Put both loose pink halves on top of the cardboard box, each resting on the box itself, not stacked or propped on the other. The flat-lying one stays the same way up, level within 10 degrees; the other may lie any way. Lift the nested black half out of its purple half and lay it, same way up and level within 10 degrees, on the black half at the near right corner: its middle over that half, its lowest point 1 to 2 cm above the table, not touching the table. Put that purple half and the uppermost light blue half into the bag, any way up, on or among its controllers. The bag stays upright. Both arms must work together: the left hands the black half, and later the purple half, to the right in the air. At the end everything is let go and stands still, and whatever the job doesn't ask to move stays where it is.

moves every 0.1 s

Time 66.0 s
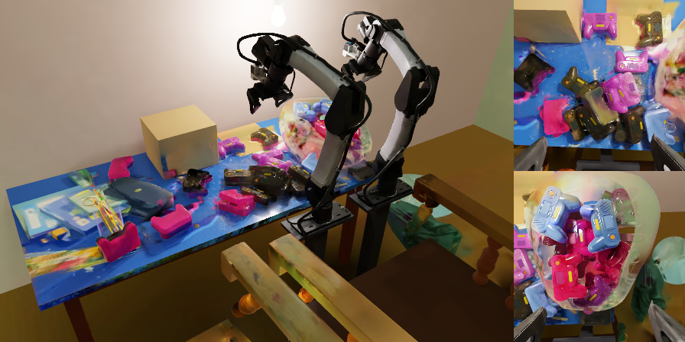C533 R586642611477587544588499547092 L505645562477590538585501552092

R496508488501498498500 L495509495497499500500
R491515476501497497500 L489517490494498500500
R490514473502497497500 L488520490493498499500
R491510472504498497500 L484522487491498500500
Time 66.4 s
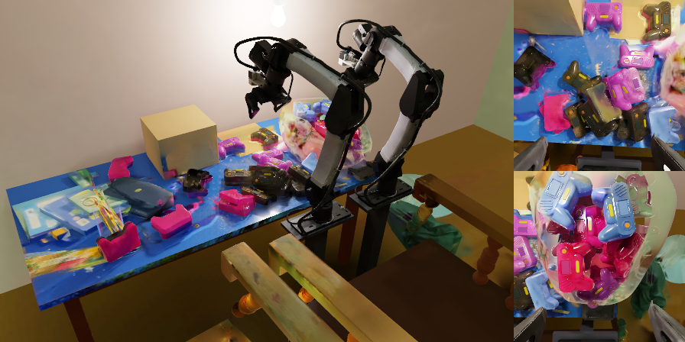C533 R583648604478588541585497553092 L503649560478592533585501553092

R491513471505498496500 L482525486490498501500
R490518468504498496500 L480529484489498501500
R496511480504501498500 L484520487491499501500
R496510481504502498500 L484520486491499501500
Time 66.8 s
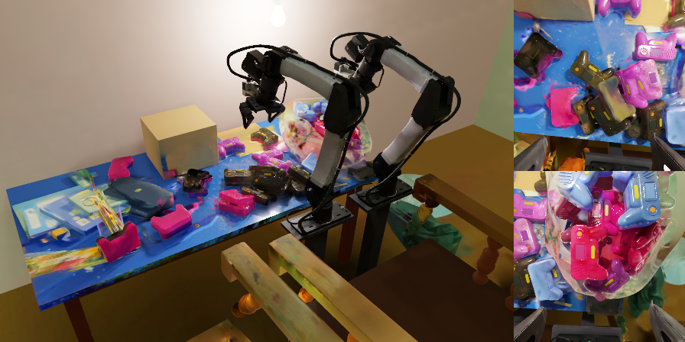C533 R579653594479589541581492558092 L499656557478595524583505555092

R493513478504501497500 L483522485491499501500
R490518470504499496500 L480528483489498501500
R496510482504502498500 L485521487491499500500
R497511483505504498500 L485521486490498500500
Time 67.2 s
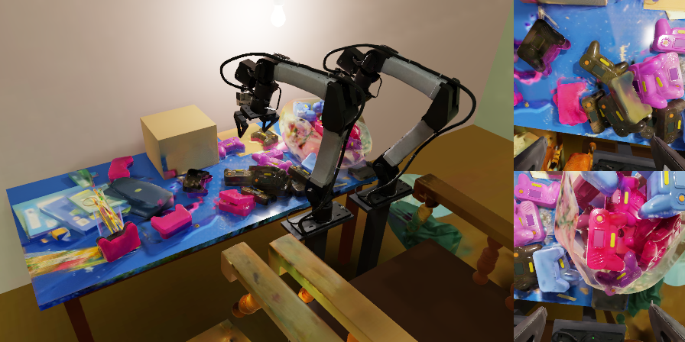C533 R575659585481589541577487563092 L494663553478596515582510556092

R495514478505503498500 L483522484490498501500
R492519471504501497500 L481528481488497501500
R497511483504504499500 L486521485491499500500
R497511484504505499500 L486521485490499500500
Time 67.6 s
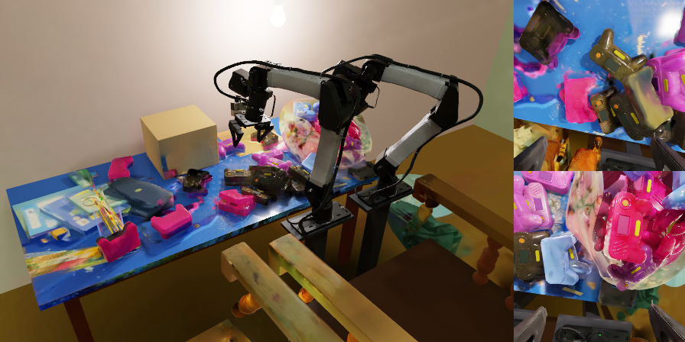C533 R572665575483589542573483567092 L490670549478597506580515558092

R495513479505504498500 L483522484490498501500
R492519472504502497500 L481528481488497500500
R495512484504505499500 L486521484490498500500
R494515486504505500500 L487522484491499500500
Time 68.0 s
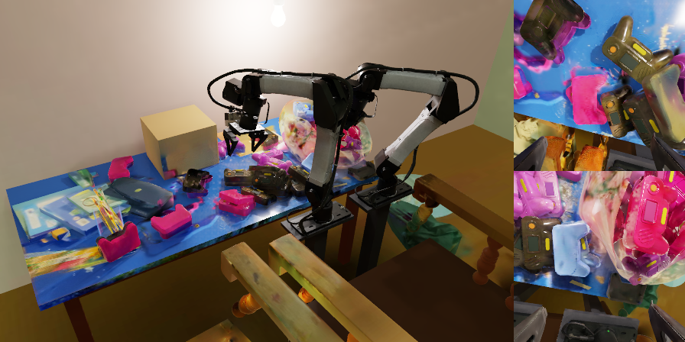C533 R569670566485589543569478569092 L486677546478598497579519558092

R492519482505503499500 L485523484491499501500
R490525476504501498500 L483530482489498499500
R491531484504503500500 L485534484489498499500
R492536492503504502500 L487535487490498499500
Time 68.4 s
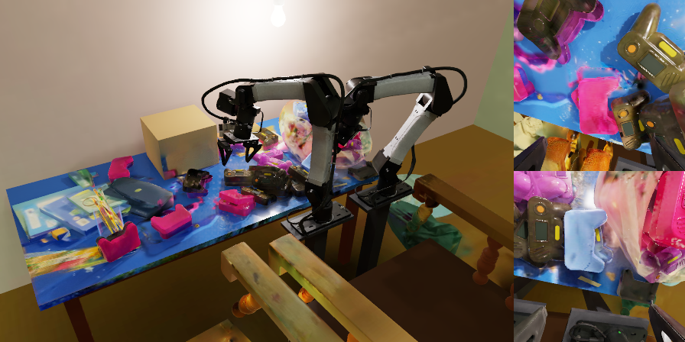C533 R566680559488589544566474571092 L481686543478597489578524558092

R494535498503504502500 L490533488492499500500
R497524500503503501500 L493523490494499500500
R498520502503502501500 L496520492495499499500
R497519504503501502500 L496518495496500500500
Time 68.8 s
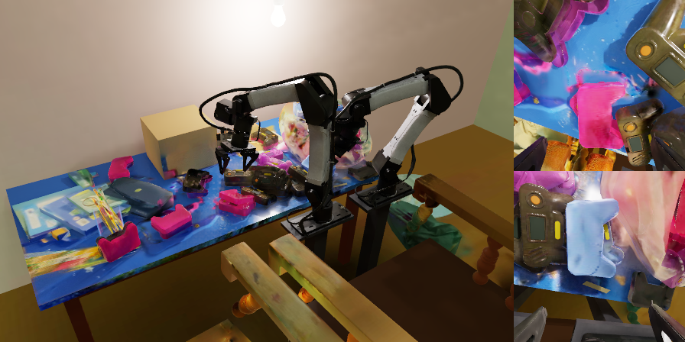C533 R565689558488589545567474569092 L479693542478596485577526558092

R498519504503501501500 L496519496497500500500
R499516505 L498517495497500499500
R499513505 L498514496
R499510505 L499513496
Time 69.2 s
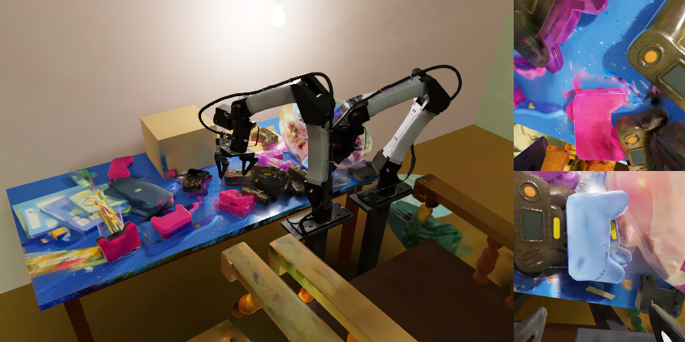C533 R565695558488588545568474569092 L478698543478596484577527558092

R499509505 L499512496
R499508505 L499511496
R499508506 L499511497
R499508506 L499511497
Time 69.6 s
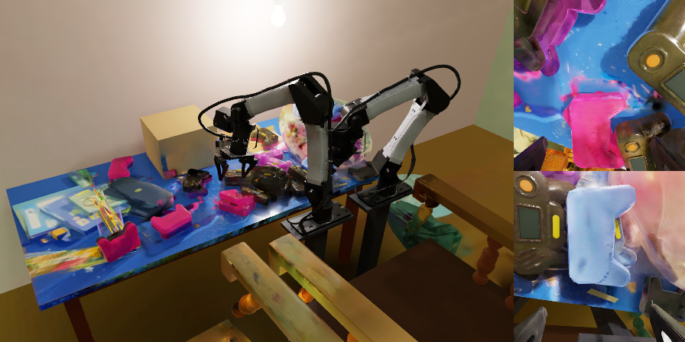C533 R564698558488588545568474569092 L478700543478596484577527557092

R499505506 L500509496
R500503506 L500506496
R499501505 L500505496
R499500505 L499504496
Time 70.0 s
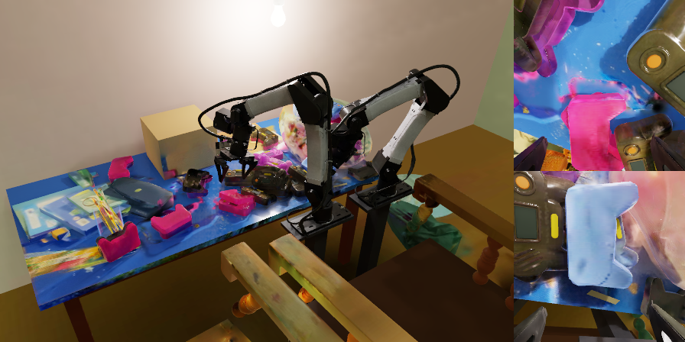C533 R564699558488588545568474569092 L478701543479596484577527557092

R499500505 L499504496
R499500505 L499504497
R500500505 L500504497
R500500503 L500502497
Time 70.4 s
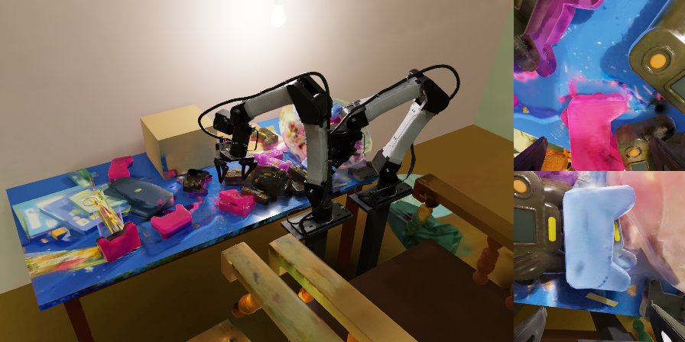C533 R564699559488588547568473568092 L478702542479596483577527557092

L500501498
hold
hold
hold
R499504503 L497506499500499500500
